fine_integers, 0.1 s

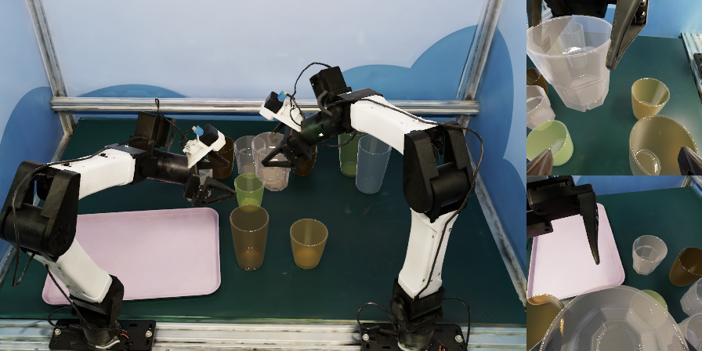R 323 -22 236, 11 82 -57, 99 -13 1, 83. L 262 71 205, 18 -91 -38, -98 -19 -1, 97. Camera -622 -20 963, 76 1 -65, 2 -100 0
32269,-2248,23577,-17600,-15516,-9349,8252,26197,7090,20520,16540,-13762,11176,9731

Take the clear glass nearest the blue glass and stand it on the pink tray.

28066,441,25410,-15294,-16775,-8078,7641,26013,6826,21315,16166,-13675,11087,9716
